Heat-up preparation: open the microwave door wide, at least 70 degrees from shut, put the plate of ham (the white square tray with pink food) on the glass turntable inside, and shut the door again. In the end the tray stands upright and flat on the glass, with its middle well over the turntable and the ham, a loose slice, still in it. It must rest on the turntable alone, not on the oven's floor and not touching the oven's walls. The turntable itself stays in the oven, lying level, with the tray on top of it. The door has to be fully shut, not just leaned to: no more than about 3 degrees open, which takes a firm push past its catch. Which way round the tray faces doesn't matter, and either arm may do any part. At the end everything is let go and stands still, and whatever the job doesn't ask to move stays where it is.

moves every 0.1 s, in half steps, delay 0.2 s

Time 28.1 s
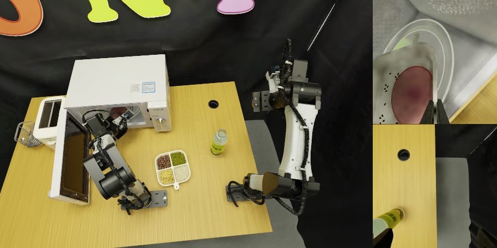C562 R573663356500588547600498504094 L421716373519556580565554447003

L512512534517526496497
L514516528512522495497
L513516522510518494497
L514518518508516494497
L517522516506514493498
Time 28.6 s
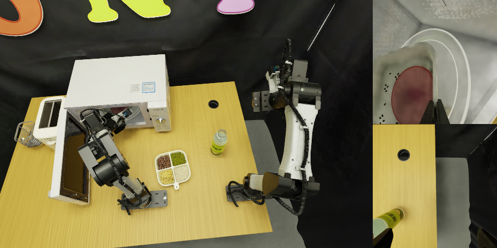C562 R573663356500588547600498504094 L420716380526550582558560445003

L517526514504514493497
L518526512504512493497
L518520511504512493497
L519516507504512493498
L519516505504512493497
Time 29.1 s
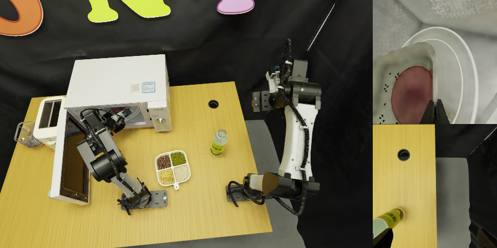C562 R573663356500588547600498504094 L419718382527549583556562445003

L519516505502512492498
L519516505502512490498
L520518503502512490498
L518516500502510492498
L515506499501506494498
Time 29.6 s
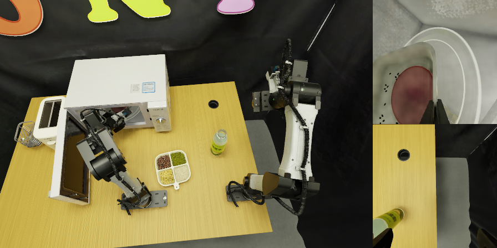C562 R573663356500588547600498504094 L419718383529548583556562445003

L509500498
L507504498
L505506497
L503506497
L503508497
